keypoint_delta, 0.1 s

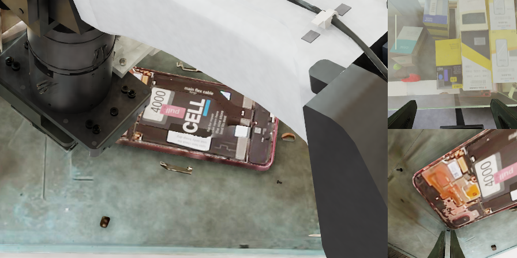R -11 682 331, 1 100 -1, 78 -1 -62, 8. L -369 396 247, -2 88 47, 100 -1 5, 92. Camera 700, 12 89 45, 99 -13 0

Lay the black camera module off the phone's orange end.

R510425487460489536477503525 L500500500500500500500500500
